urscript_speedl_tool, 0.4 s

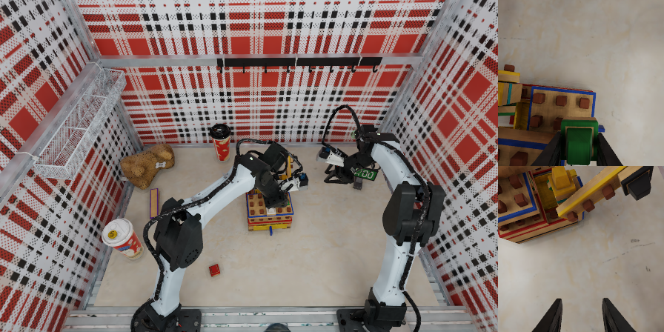R 284 739 564, -55 82 15, 26 0 97, 39. L 107 724 451, 46 88 9, 16 2 -99, 31. Camera 899, 0 77 64, 100 1 0

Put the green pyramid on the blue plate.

speedl(in_tool([0.000, 0.000, 0.000, 0.00, 0.00, 0.00]), a=5) # right
rq_move(151) # right
speedl(in_tool([-0.003, -0.006, 0.037, -0.01, 0.02, 0.04]), a=5) # left
rq_move(205) # left
